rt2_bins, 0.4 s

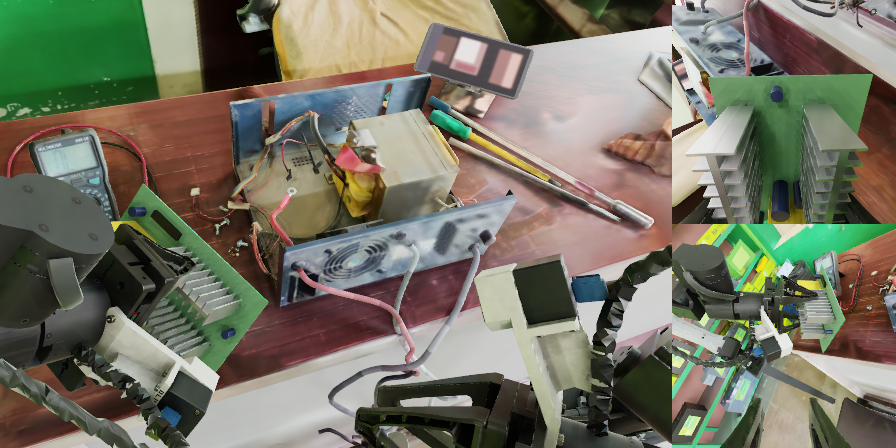R -2 -89 253, 60 74 -32, 45 -63 -63, 34. L 159 45 159, 44 -55 -71, -34 63 -70, 68. Camera -81 3 573, 55 -25 -80, -26 -96 12

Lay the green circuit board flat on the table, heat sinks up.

0 128 127 129 128 128 128 160 135 121 117 156 172 185 97
